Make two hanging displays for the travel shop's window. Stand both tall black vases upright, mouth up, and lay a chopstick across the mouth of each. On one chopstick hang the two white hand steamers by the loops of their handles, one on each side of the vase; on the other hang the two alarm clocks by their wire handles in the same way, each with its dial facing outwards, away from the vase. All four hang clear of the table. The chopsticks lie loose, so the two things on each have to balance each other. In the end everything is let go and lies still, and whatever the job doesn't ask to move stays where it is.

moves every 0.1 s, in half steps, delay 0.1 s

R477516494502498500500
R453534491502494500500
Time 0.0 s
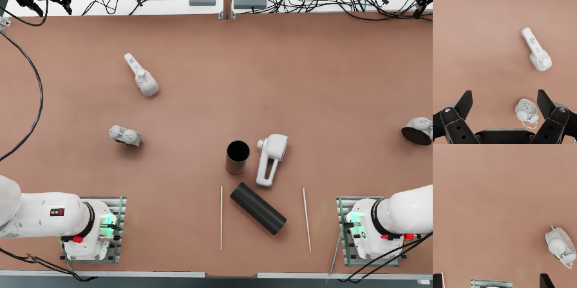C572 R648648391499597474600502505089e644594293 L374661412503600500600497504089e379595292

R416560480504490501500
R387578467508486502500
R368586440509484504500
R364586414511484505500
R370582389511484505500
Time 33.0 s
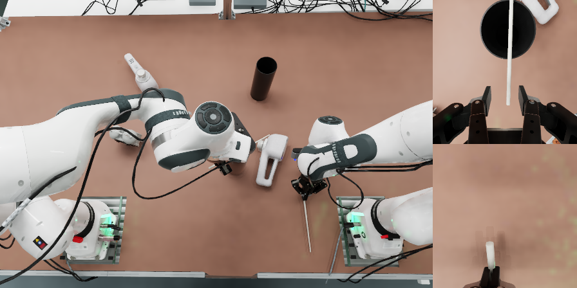C572 R583753280499584445600501500005e625592280 L499701304500600502552502414042e395590261

R502398570505540497495 L423472521483462504500
R498390588503552497495 L399492527479448503500
R494382601503562497495 L380508529477438503500
R491374617501572496495 L370520529475432502540
R489370625500578498495 L366524526475428500540
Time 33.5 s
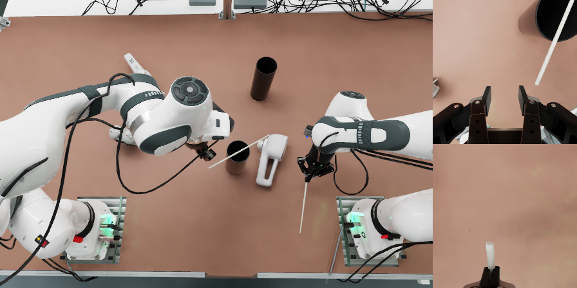C572 R582737297485585449596501473005e633588266 L482697310496600494573499432042e388589256

R488368629499580498495 L371526525474424498540
R485368626498582500495 L376526522474424496526
R481372625498582500495 L379524523475424492513
R475374622498584501495 L384522522476424490500
R473382623496584501495 L388522521476422488500
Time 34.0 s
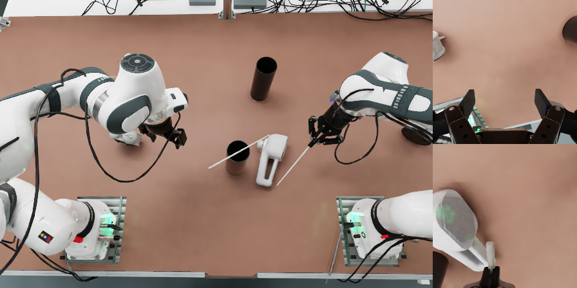C572 R582717325463586464571500430005e638588257 L456704318500598480596494474083e381589250

R471388623495582503495 L390520521477422486500
R467398630495582503495 L394520524477422484500
R463410639497584503495 L395520527479422483500
R459424648499584504495 L397520529480422479500
R451440653497584503495 L398520531483422477500
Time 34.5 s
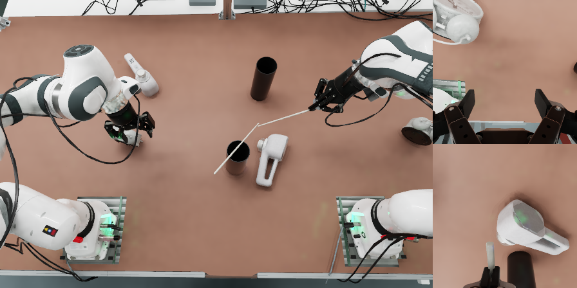C572 R579700352450586487526501403005e637588256 L432709324517594471597490523083e377590246

R444458659495582505495 L397522537487422476500
R438474666495582505495 L395522543490422475500
R430486673494580507495 L392524546491420475500
R427492676494580509495 L388524549494420474500
R419496627494574509495 L382532554496420474500
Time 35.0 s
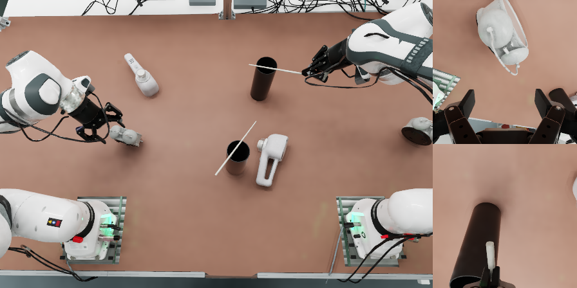C572 R573693383451586516473503404005e635588266 L408715330540589477573484566083e375590245

R413496580494568507495 L377538559496420474500
R420502491497562505495 L393560561497430477500
R432504422499558504495 L407580562499440479500
R454520409500542502495 L452588548499462487500
R481536417500526500495 L488590534497480493500
